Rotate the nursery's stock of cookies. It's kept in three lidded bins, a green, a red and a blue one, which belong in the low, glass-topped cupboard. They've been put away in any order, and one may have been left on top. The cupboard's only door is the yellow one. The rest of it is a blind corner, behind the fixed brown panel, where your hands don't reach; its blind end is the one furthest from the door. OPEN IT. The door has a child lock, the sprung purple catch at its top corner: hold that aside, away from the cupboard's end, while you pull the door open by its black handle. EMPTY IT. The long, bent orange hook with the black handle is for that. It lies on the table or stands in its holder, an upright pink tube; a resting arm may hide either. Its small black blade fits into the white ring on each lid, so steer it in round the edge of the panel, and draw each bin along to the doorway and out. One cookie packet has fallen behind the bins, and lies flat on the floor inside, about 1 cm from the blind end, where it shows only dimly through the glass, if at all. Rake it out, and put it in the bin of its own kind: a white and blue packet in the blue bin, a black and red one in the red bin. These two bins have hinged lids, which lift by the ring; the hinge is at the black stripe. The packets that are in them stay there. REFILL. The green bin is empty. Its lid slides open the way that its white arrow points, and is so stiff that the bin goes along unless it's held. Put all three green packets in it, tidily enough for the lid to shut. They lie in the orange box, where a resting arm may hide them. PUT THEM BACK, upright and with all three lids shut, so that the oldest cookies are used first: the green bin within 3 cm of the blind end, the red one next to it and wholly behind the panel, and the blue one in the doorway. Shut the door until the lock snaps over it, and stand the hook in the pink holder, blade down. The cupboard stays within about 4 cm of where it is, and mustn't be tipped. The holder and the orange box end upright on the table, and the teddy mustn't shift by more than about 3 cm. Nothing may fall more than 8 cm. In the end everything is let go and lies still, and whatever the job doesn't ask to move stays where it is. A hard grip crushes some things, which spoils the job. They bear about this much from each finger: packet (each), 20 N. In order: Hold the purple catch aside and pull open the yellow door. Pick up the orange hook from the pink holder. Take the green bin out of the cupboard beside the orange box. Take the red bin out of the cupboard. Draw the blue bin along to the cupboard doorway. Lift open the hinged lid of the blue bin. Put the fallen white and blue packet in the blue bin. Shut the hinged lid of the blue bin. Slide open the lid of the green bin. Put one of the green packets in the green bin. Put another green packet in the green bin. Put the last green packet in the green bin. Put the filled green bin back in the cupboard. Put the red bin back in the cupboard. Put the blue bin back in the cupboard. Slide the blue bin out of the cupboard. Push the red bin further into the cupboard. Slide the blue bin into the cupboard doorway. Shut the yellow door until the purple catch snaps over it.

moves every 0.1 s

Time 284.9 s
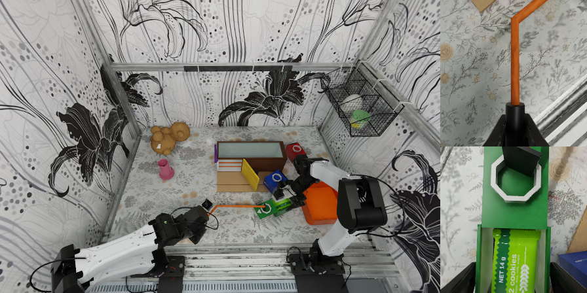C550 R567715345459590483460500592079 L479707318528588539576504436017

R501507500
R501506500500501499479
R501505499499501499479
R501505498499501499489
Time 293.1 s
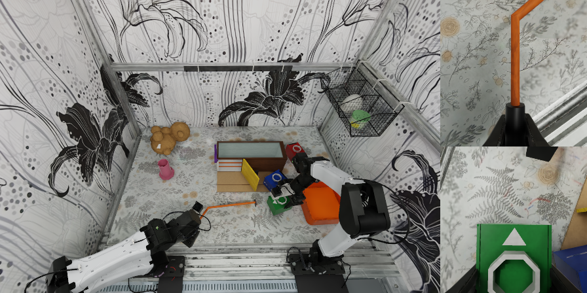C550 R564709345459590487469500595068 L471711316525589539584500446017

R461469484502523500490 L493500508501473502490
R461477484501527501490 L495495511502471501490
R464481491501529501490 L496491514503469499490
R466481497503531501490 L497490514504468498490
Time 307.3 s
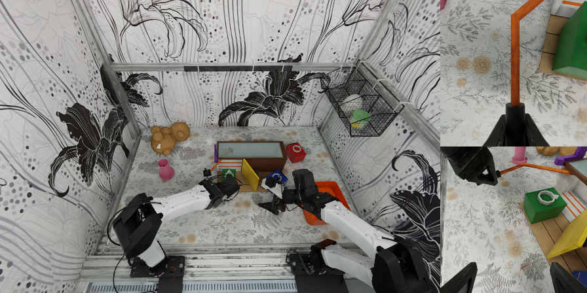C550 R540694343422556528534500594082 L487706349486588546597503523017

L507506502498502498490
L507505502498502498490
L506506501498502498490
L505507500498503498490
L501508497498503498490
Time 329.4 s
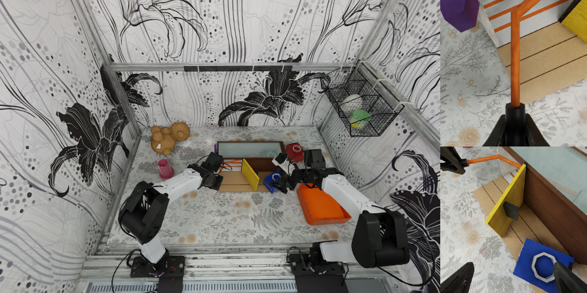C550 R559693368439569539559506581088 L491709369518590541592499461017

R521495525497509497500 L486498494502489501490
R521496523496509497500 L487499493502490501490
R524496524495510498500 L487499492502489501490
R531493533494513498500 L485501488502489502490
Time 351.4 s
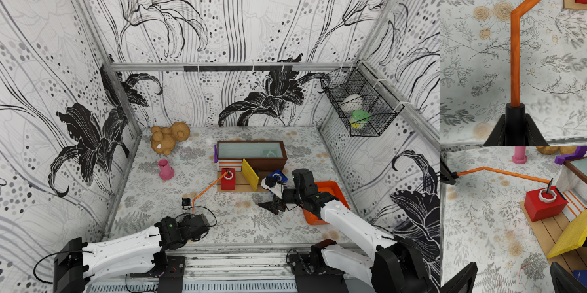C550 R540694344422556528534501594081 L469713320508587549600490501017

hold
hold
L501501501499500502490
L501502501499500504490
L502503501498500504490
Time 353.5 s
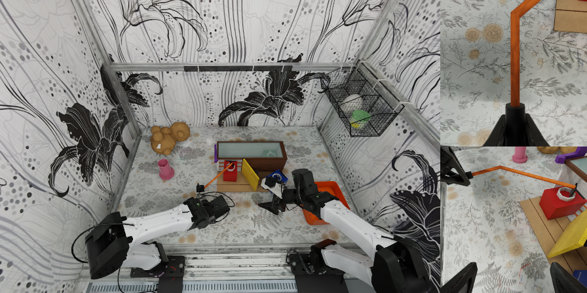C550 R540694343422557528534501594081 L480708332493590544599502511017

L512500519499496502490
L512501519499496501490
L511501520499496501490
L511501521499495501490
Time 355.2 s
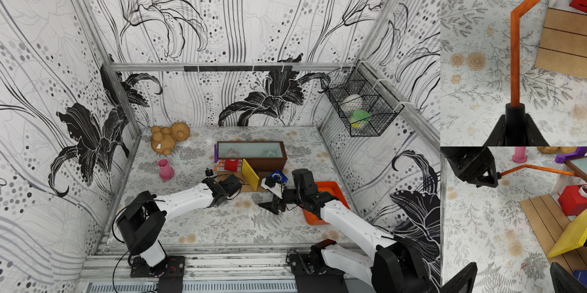C550 R540694343422557528534501594081 L489707348487590543597503522017

L497503495
L496503492
L496503492
L494504490
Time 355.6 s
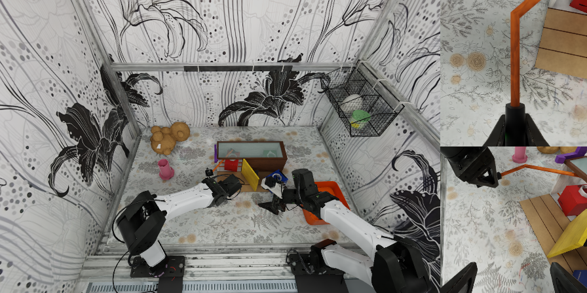C550 R540694343422557528534501594081 L489707348487590543597503522017

L492504488498501501490
L491503487
L492501489
L493501490
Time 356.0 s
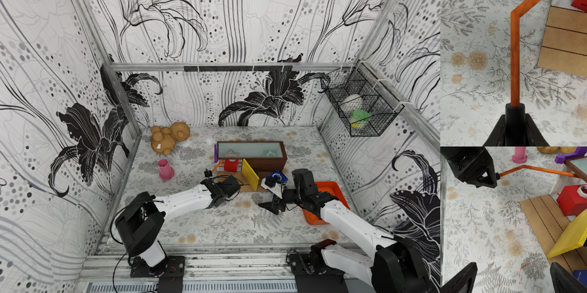C550 R540694344422556528534501594081 L488708348488590543597503522017

L495501491
L495501491
L495501491
L495501491
L496501492
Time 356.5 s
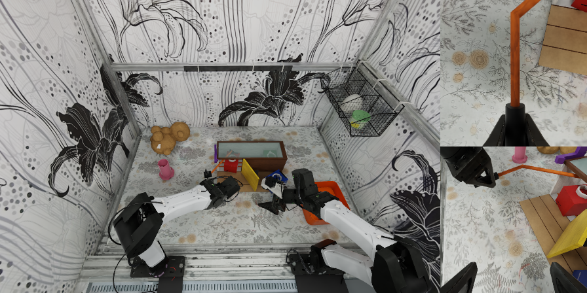C550 R540694344422556528534501594081 L487708347488590543598503522017

L497501494
L498501496
L498501497
L499501498
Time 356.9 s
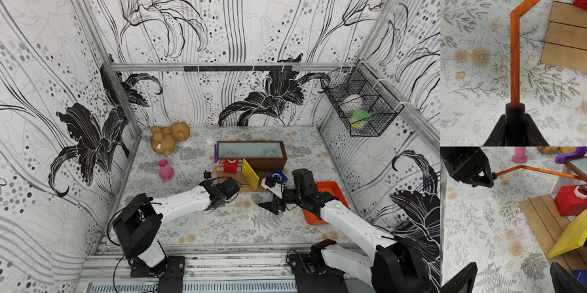C550 R540694344422556528534501594081 L487708346487590542598504521017

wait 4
L501498500
L501496501501500498490
L501494501
L501493501502500497490
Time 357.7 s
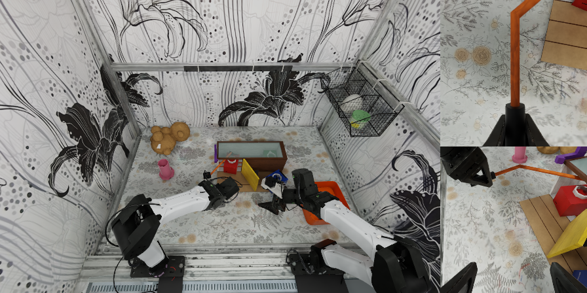C550 R540694344422556528534501594081 L487707345488590542598503521017

L500495500502500498490
L499497499
L498499496502501499490
L497500494502502500490
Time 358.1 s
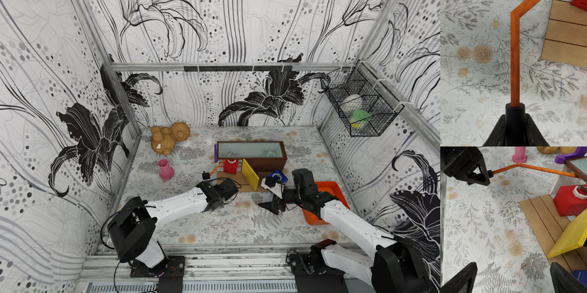C550 R540694344422556528534501594081 L486707343489590542598502520017

L497499494
L498498496502502499490
L498499497
L498499496
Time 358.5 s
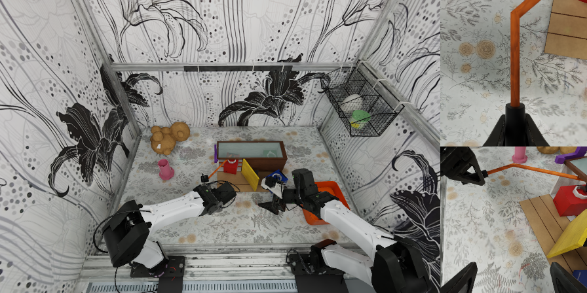C550 R540694344422556528534501594081 L485707341490590542598502518017

L499499496502502499490
L499499498
hold
L502499503
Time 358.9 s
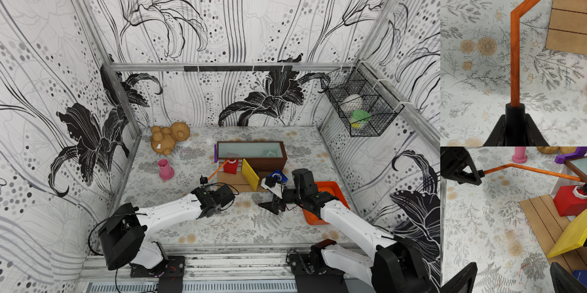C550 R540694344422556528534501594081 L484707339492590543599501517017

L502499503
L502499503
L502499503
L501500503
L501500503
L500500503
L500500502
hold
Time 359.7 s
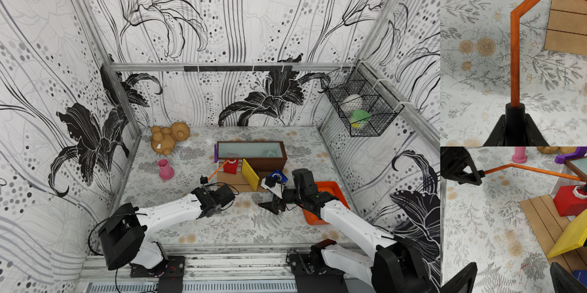C550 R540694344422556528534501594081 L484707339492590543599501517017

hold
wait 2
L499502501500499502490
L498504501499499503490
L499506500498500503490
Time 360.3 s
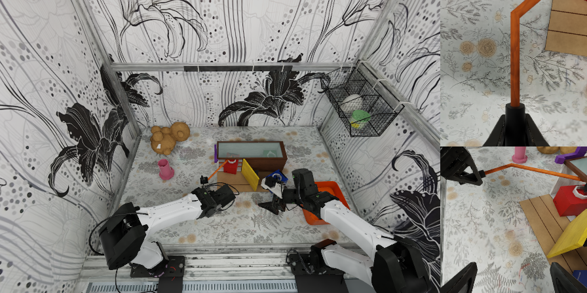C550 R540694344422556528534501594081 L484707339491590543599502517017

L499507500498500503490
L500505500
L500503500
L501502501
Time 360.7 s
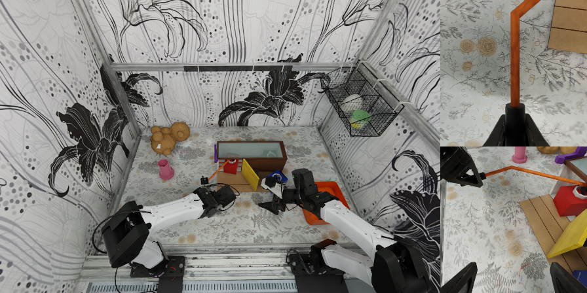C550 R540694344422556528534501594081 L484708339489590542599504517017

L502501502
L504501504
L506500506
L508499508499499501490
L510498509
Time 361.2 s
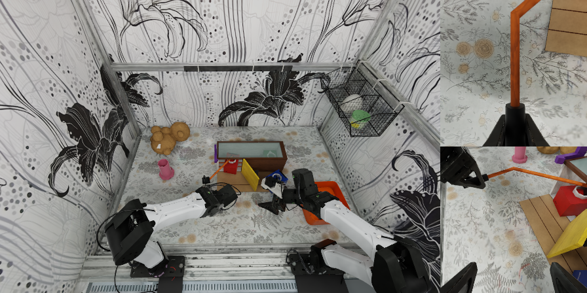C550 R540694344422556528534501594081 L486709341489590543598504517017

L510498511499498500490
L508498512499497500490
L507498514499497500490
L507498514499497500490
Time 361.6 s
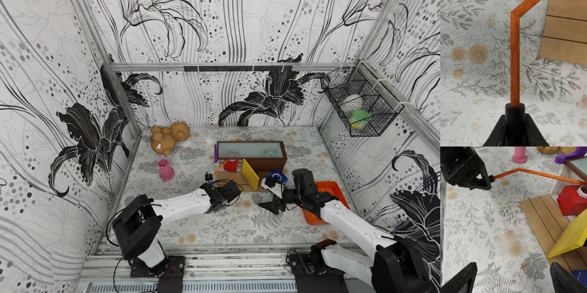C550 R540694344422556528534501594081 L488709344488590543598504519017

L506498513499497499490
L505498512499497499490
L504498510499497499490
L504498508
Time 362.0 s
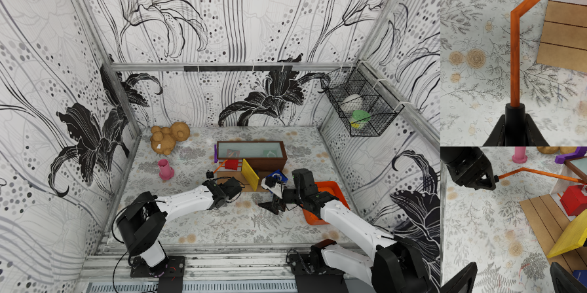C550 R540694344422556528534501594081 L489709347487590543598505520017

L503498507
L502498505499497499490
L501498505499497499490
L501498505
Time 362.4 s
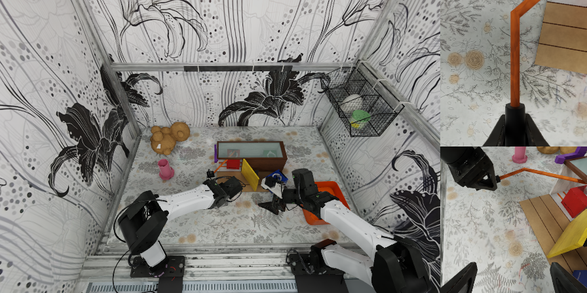C550 R540694344422556528534501594081 L490709347487590542598505520017

L500498503
L499499502
L497500498500499499490
L496500496
L495500496
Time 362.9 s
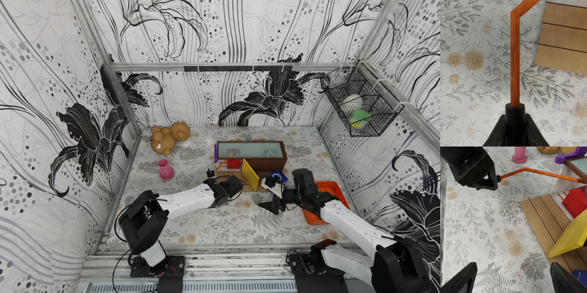C550 R540694344422556528534501594081 L490709348487590542598505520017

L493500493
L493499491500500500490
L492499490
L494499492
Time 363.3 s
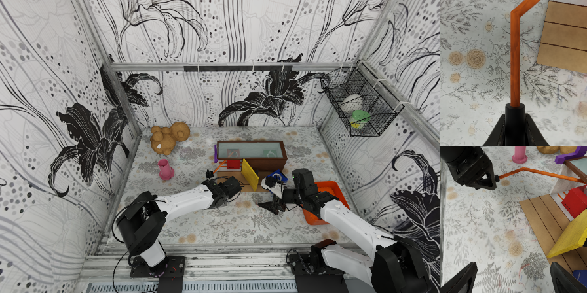C550 R540694344422556528534501594081 L489709347487590542598504520017

L496499493
L497499494
L497499494
L496499494
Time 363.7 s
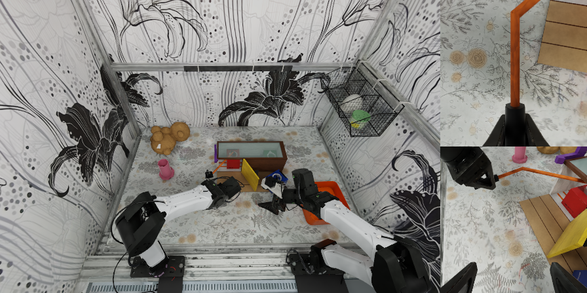C550 R540694344422556528534501594081 L488709346487590542598504520017

L497499495
L498499497
L499499498
hold
